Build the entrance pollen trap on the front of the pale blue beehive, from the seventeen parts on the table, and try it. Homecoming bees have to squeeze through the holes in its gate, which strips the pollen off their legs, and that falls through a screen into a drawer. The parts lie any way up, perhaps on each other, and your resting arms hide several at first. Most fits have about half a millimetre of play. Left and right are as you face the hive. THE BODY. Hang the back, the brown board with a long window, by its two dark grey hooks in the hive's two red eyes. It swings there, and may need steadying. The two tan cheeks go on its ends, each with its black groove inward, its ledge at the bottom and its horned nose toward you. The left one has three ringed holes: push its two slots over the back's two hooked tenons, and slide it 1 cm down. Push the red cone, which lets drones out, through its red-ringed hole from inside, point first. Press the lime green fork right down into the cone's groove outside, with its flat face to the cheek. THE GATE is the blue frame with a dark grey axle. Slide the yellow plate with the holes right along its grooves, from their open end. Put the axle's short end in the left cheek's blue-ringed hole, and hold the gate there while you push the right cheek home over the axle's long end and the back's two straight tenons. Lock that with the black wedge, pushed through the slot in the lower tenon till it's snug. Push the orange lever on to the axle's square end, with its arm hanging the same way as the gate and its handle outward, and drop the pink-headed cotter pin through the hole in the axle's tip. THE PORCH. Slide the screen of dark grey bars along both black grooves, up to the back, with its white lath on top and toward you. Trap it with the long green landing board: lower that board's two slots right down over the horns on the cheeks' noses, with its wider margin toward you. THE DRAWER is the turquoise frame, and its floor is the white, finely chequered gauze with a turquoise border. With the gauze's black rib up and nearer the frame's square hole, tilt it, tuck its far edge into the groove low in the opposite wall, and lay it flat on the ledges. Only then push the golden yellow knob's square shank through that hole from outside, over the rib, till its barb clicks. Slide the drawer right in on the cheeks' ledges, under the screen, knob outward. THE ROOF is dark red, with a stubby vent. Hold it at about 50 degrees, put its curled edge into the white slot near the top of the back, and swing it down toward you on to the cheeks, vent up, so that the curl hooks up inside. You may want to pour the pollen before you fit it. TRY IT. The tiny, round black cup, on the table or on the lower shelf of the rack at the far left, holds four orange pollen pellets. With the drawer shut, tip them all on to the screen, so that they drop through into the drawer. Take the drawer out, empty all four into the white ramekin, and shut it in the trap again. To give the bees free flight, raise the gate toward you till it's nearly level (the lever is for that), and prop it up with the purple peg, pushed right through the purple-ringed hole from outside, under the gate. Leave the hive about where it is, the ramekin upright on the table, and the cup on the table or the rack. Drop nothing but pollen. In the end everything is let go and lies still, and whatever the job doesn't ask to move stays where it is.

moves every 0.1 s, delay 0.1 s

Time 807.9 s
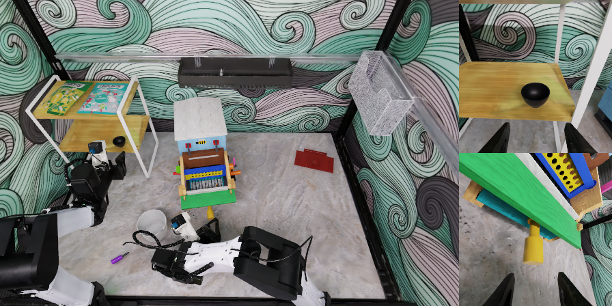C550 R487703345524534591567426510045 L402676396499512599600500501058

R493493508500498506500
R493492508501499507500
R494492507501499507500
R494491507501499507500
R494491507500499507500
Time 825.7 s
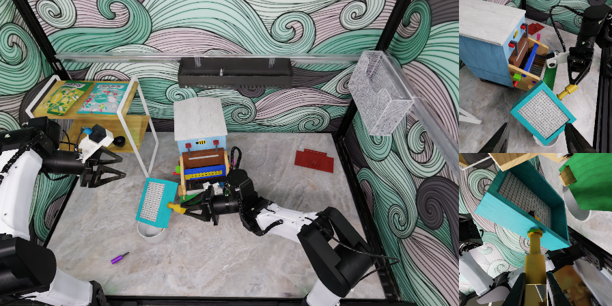C550 R467677342402518498518591462022 L430646357579553530540491409058

R504501491499496502490
R504503491499496501490
R504504491499496501490
R503503493499497501490
R502500496
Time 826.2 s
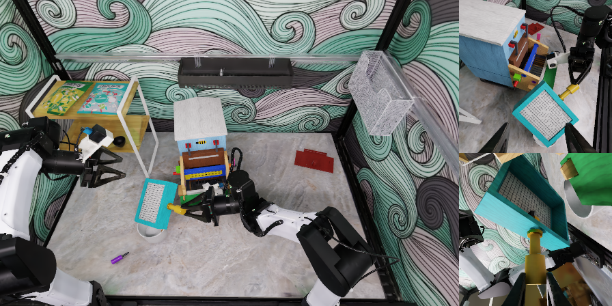C550 R467677341402517495518591462022 L430646357579553530540491409058

R501499498
hold
hold
hold
hold
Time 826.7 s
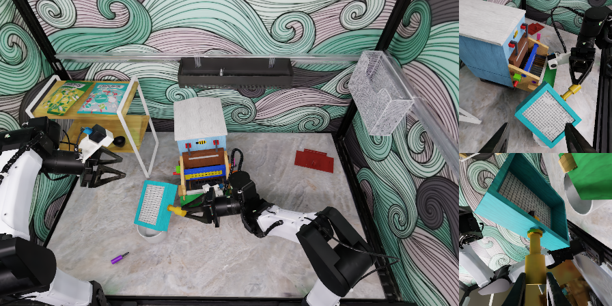C550 R468677340401516494517591462022 L430646357579553530540491409058

hold
L502509499502503501500
L504517498504506501500
L507529496508510502500
L510534494512513503500
L511531495514513503500
L511529494516514502500
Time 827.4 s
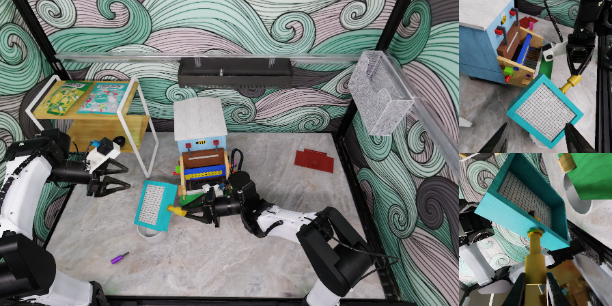C550 R468677340401516494517591462022 L432660353581554522530494405058

L510530493518514502500
L509526494516512501500
L509519495515511500500
L508513497514510499500
R498496500501500498490 L507506498511507499500
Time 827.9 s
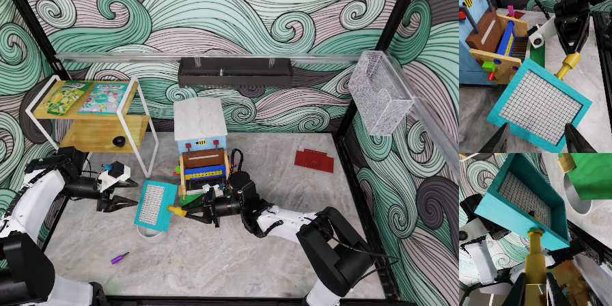C550 R468677340401516494517591462022 L435671349582554518519505402058

R496493499502500496490 L506500499508505498500
R492485497505500492490 L505494501506503498500
R488474495509500490490 L504494501505502497500
R485466492512499488490 L504494501503501497500
R484467489512499486490 L504494500503501497500
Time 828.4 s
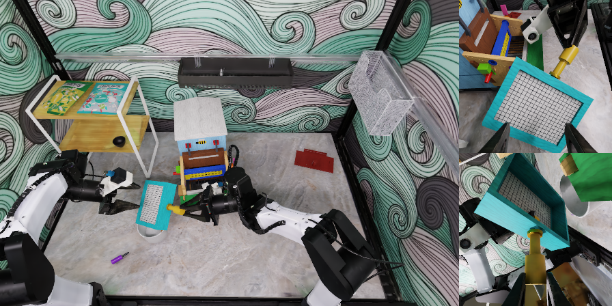C550 R465673340403525496525591466022 L435673349582554519516510402058

R484474488511500482490 L504495500502501497500
R485480487510501479490 L503496499
R485481484511501476490 L501498500
R483479482513500476490 L501500500
R483481479516495479490
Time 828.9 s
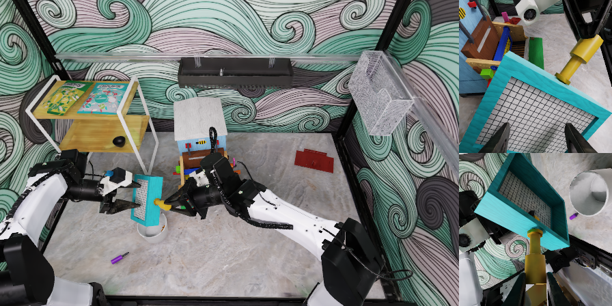C550 R458662337412548503546585475022 L436671349584551519515512402058

R483485477519490482490
R486489474521484487490
R487490470523480490490
R487490466523476493490
R486489464523474494490
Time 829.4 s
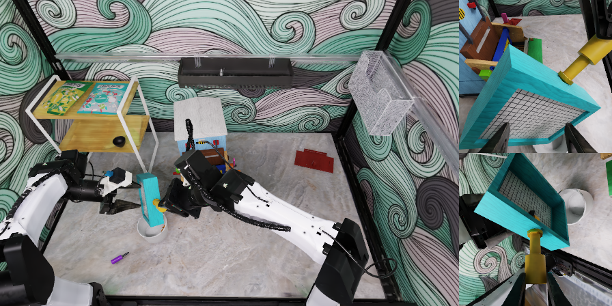C550 R457662335427567513567574495022 L436671349584551518515511402058

R484488462523471495490 L499500502
R482488460522470496490 L499500503
R481487458521468496490 L499500503
R480487455520467497490 L499500503
R479488453515468498490 L499500503
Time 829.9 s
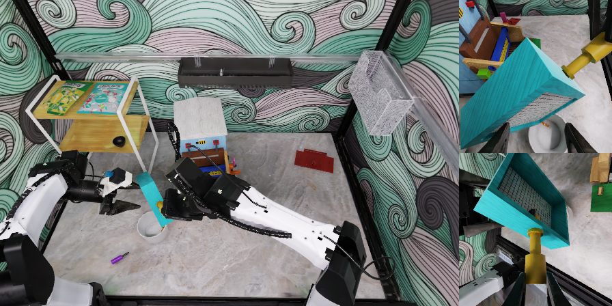C550 R460663332437574522578559522021 L436671348584551518515510402058

R477489452510470500490 L499500503
R477489450504472501490 L499500503
R477491449499473502490 L499499503
R477492448496474503490 L500499503
R477495447494475502490 L500499503
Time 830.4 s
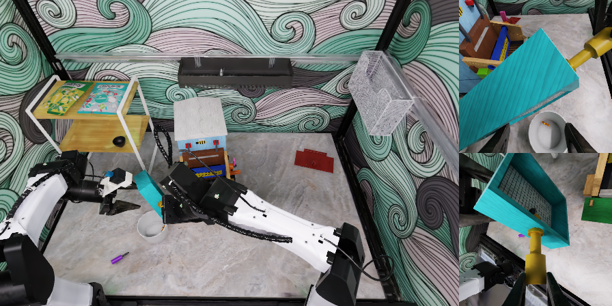C550 R461663332441576528580550533021 L436672348584552518515510402058

R477497445493475502490 L500499503
R478498444492475501490 L500499503
R478501443491476501490 L500499503
R479502442490476500490 L500499503
R480504442489476500490 L500499502
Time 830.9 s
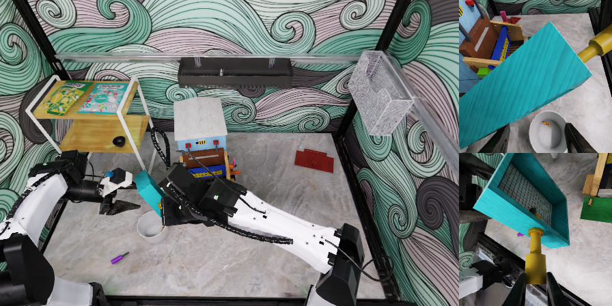C550 R461663330443577528581548534021 L436672349584552518515511402058

R480505442488476499490 L500499502
R481506443488477499490
R482508442487477498490
R483509441487478498490
R484510442487478497490
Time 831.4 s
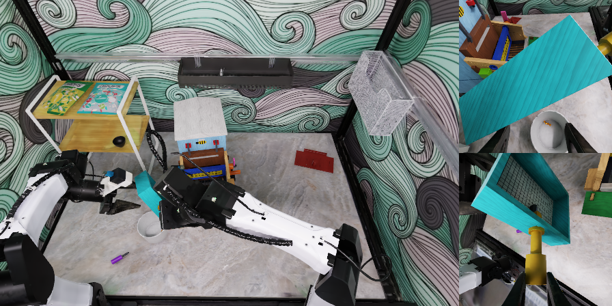C550 R460663328444579526582546535022 L436672349584552519515512402058

R485510443487478497490
R487511443487479496490
R488512442486479495490
R490513441486479495490
R490513442486478495490
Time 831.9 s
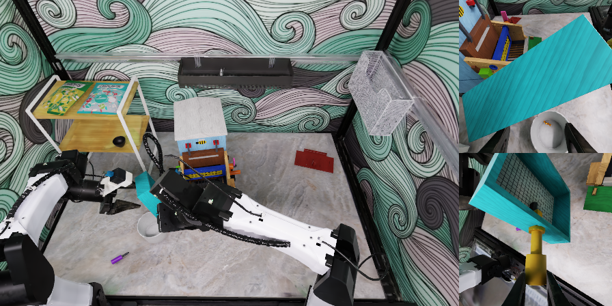C550 R460663326446580526583545534022 L436672349584552519515511402058

R491512443486478496490
R491512443486478496490
R491512443486478496490
R491512444486478496490
R491512444486478496490
R492510447486479497490 L500498502
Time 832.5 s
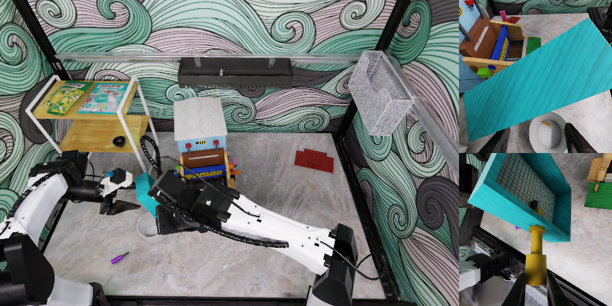C550 R459665325447581525583544535022 L436672348584552518515510402058

R493507449487480498490 L499498503
R493506450487480498490 L499498503
R493506451487480498490 L499498503
R493506451487480498490 L499498503
R493506451487481498490 L499498503
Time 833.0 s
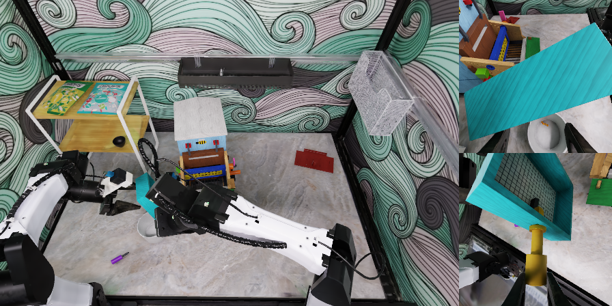C550 R459665324447581524583543535022 L436672348584552517514509402058

R493506451487481498490 L499499503
R493506451487481499490 L499498503
R493506451487481499490 L498498504
R493507451487481499490 L498499504
R493507452487481499490 L499499503
R493506452487481499490 L499498503
R493507452487481499490 L499498503
R500500500500500500490 L500500500500500500500
hold
R499500498
R499501495 L499501498
R499501494 L499502497
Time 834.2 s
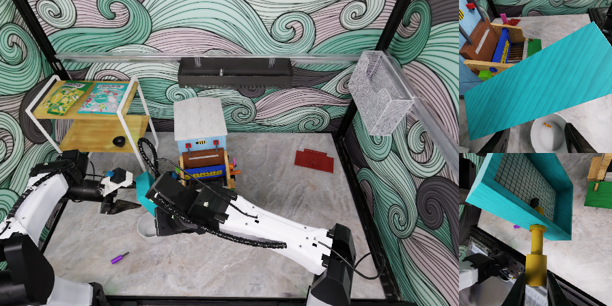C550 R459665325448581526584543535022 L437671349584551518514512402058

R499501494498498500490 L499502496
R499501494498498500490 L497502494
R499501494498498500490 L495503492
R499501494498498500490 L490504489497499501500
R499501495 L485505486497497501500
R500501496 L473505490497492501500
R500501498 L467505494498488501500
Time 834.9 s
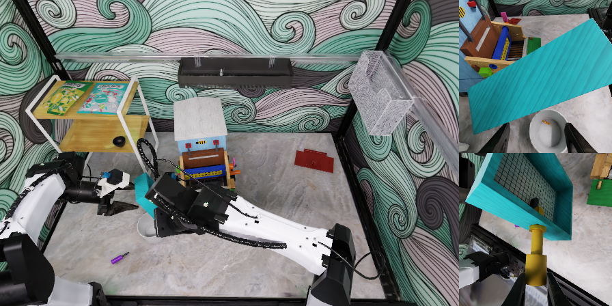C550 R459665323447581523582544536022 L432672349583551522518512402058

R502501502 L475505492497491500500
R504500511502504499490 L481505490495492500500
R505500515503506499490 L484504489495493499500
R504499514503505499490 L483504490494492499500
R504499513503505499490 L486504490494493499500
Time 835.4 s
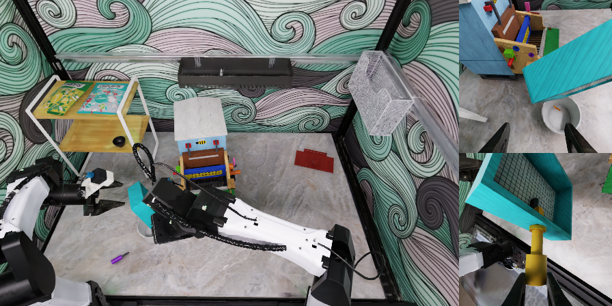C550 R458665320446582518581545538022 L421672351579551535531516406058

R503499510503504500490 L491504489494495499500
R501499506502503500490 L493504489494496499500
R500499502 L494504489494496499500
L494504489494496498500
L494504489494496498500
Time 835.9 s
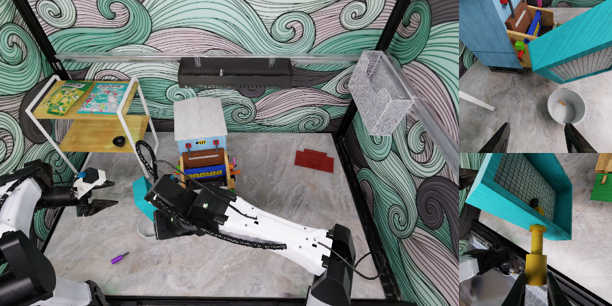C550 R459665322447582523583543536022 L417672352577551540537516408058

L494504490494496498500
L498504489494497498500
L501504489494498498500
L503504489494499498500
L503504489493499498500
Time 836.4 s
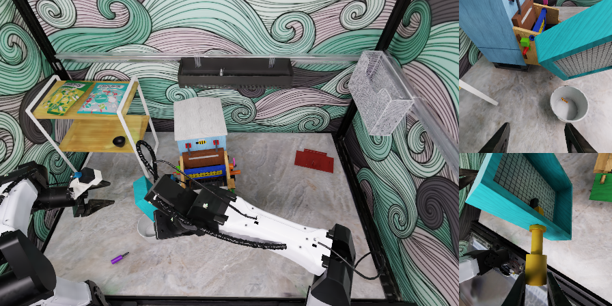C550 R459665323447582523583543536022 L414672352575551542540516410058

L503504488493499498500
L503504488493499498500
L503504489494499498500
L503503491495500499500
L502502494497500500500
L500502497
L499502498
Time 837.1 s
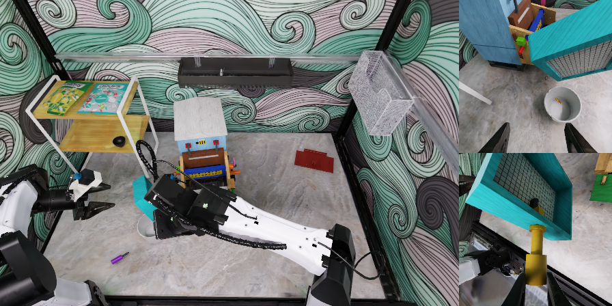C550 R459665323447582523583544536022 L415672349576551540541511409058

L499502499
L499502500
L499502500
hold
hold
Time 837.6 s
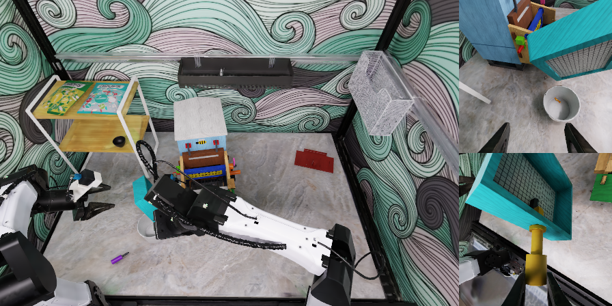C550 R459665323447582523583544536022 L415672349576551540541510409058

hold
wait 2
R499500490498499498490
R499501481496499496490
R501501468493499492490
R502501457491499489490
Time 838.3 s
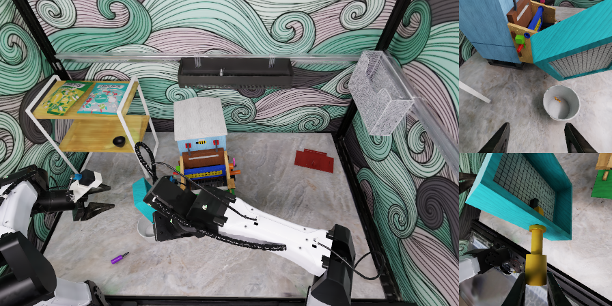C550 R459665319448583520583543536022 L415673349576552540541510409058

R503503466492500490490
R510510466492501486490
R516514465491503483490
R515513470493503484490
R520522473497504480490
